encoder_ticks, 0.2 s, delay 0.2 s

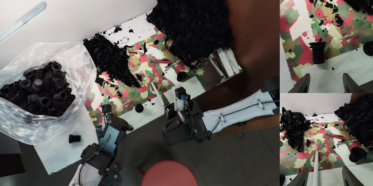R joints 82 87 36 -34 69 85, 185 -113 92, 93 -10 -35, -10 -99 0, 58. L joints -54 61 26 -25 -17 -32, 185 143 51, 52 -21 -83, -31 -95 5, 57. Camera 51 91 798, 26 -13 -96, -45 -89 0
2983,3043,2462,1658,2837,3017,58,1436,2746,2347,1760,1853,1687,57

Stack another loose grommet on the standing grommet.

2983,3043,2462,1658,2837,3017,58,1347,2665,2214,1906,1676,1656,58
